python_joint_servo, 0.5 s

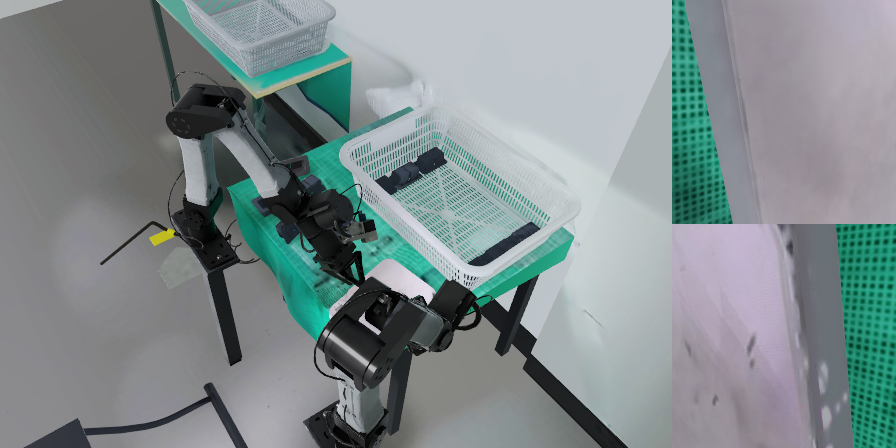R joints 16 85 30 -7 -35 27, 248 -140 40, 21 66 -72, 3 -74 -67, 46. L joints -51 95 36 10 10 -64, 216 -2 38, 28 -62 -74, 5 -76 65, 47. Camera -263 -656 1124, 37 56 -74, 84 -55 0
right.servo_j([0.275, 1.487, 0.520, -0.121, -0.611, 0.479])
right.gripper.move(0.046)
left.servo_j([-0.885, 1.655, 0.628, 0.178, 0.176, -1.108])
left.gripper.move(0.047)

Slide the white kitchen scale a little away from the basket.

right.servo_j([0.289, 1.491, 0.519, -0.103, -0.603, 0.496])
right.gripper.move(0.047)
left.servo_j([-0.892, 1.663, 0.655, 0.167, 0.172, -1.114])
